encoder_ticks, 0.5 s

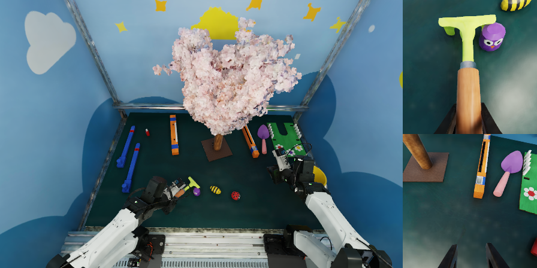R joints 1 56 31 -17 -17 -15, 294 -272 123, 72 25 -65, 33 -94 0, 33. L joints -28 44 18 -28 11 16, 178 175 49, 44 -43 -79, -74 -68 -4, 22. Camera -126 62 870, 64 0 -77, 1 -100 1
2060,2685,2396,1849,1857,1883,33,1735,2545,2252,1734,2169,2232,22

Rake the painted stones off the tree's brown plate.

2060,2685,2396,1849,1857,1883,33,1818,2465,2246,1646,2277,2347,0
